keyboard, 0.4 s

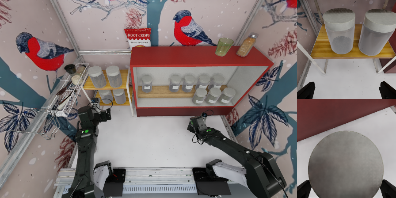R 351 785 406, 31 72 63, 91 -2 -42, 91. L -292 626 443, -1 44 90, 100 0 1, 92. Camera 883, 0 76 65, 100 0 0

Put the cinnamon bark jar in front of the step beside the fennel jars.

R> d5 f11 w10
